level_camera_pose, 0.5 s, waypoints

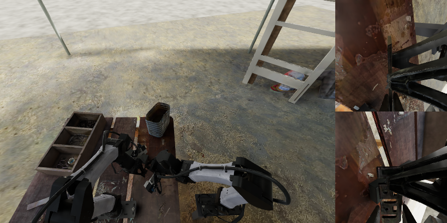R -94 741 261, -75 60 26, -57 -80 19, 25. L -121 741 228, 59 78 -21, 73 -63 -26, 3. Camera 849, 1 75 66, 100 -1 0
R477685315425560526443420519025 L470685307559578479573437474003

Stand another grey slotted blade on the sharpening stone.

R477685315425560526443420519038 L470685307559578479573437474000
